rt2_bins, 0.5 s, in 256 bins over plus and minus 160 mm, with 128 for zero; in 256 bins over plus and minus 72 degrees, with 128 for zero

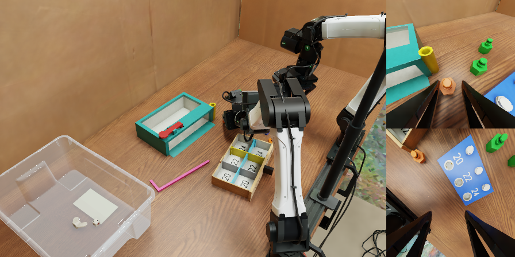R 223 -282 138, 4 8 -100, 84 -55 -1, 60. L 400 -140 41, 74 -44 -52, -51 -86 0, 40. Camera -44 666 779, 46 -60 -66, -79 -61 0

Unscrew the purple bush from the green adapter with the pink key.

0 128 128 128 128 128 128 89 127 135 174 134 131 118 142
